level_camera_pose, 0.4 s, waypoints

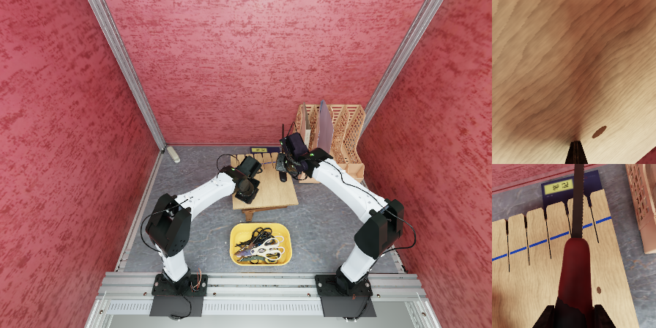R 158 649 528, -13 78 61, 97 22 -8, 29. L 35 751 443, 32 91 27, 49 -40 77, 0. Camera 885, 0 77 63, 100 0 0
R540662382487578561597522492029 L509688361532591527549460577000

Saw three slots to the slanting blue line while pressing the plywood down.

R540657384465581547583550477000 L508691360530592525550462578000
